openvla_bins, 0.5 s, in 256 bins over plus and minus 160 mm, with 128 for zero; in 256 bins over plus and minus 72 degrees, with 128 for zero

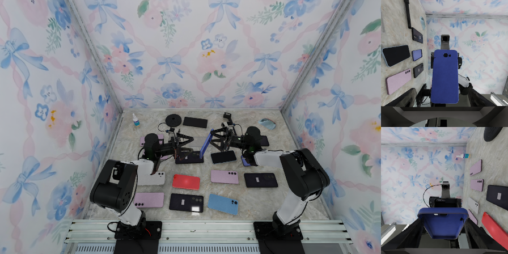R 105 51 823, -98 -17 14, 0 63 78, 70. L 2 85 802, 98 -16 14, 0 -64 -77, 91. Camera 885, 0 -63 -78

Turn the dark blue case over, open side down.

128 128 128 128 128 128 82 141 135 124 128 127 128 255
